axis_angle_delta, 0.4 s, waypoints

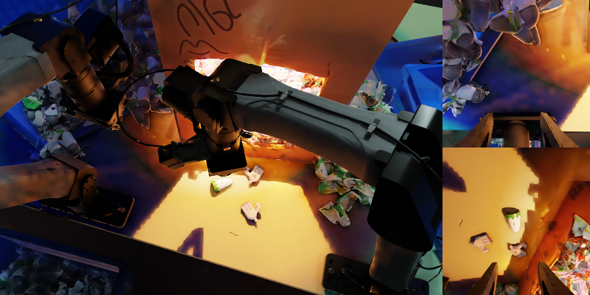R 130 37 121, 1 1 -100, 89 45 1, 45. L 149 292 135, 6 4 -100, -7 -100 -5, 51. Camera -113 -30 717, 41 12 -90, 27 -96 0

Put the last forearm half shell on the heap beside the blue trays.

right position: -0.6 0.0 -2.6; rotation: -0.48 0.27 0.83 4.1; gripper: 4.5
left position: 0.0 -0.2 0.3; rotation: -0.70 -0.70 -0.15 1.1; gripper: 5.1
